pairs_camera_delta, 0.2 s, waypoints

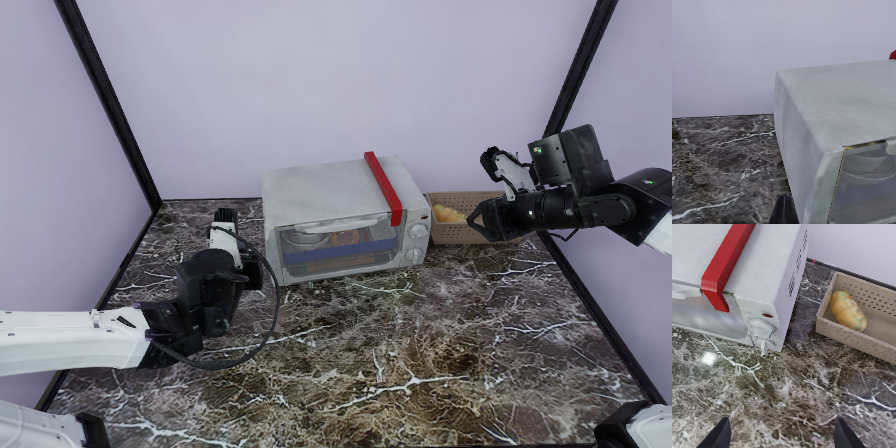R 267 -13 635, -28 6 96, 92 -28 29, 57. L -175 40 676, 3 -54 84, 100 0 -4, 0. Camera 684, -2 -75 -66

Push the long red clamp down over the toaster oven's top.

R: position x=-5 y=-19 z=-11 rotation rx=+4.5 ry=-2.5 rz=+1.1 grip=+1 | L: position x=+0 y=+0 z=+0
